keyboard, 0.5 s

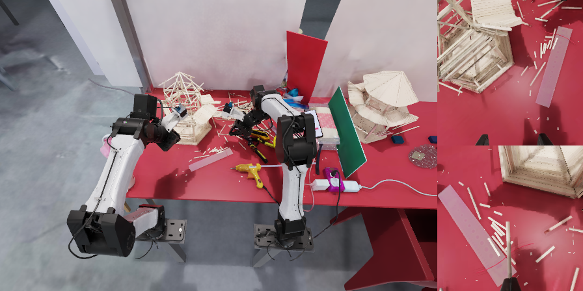R 59 751 583, -66 75 -3, 21 22 95, 2. L -156 630 476, 29 80 52, 71 18 -68, 40. Camera 849, 0 82 57, 100 0 0

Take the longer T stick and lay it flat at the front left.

R> a33 r9 s48 q12 l1 x2 L> d29 f27 s8 i5 e13 j2
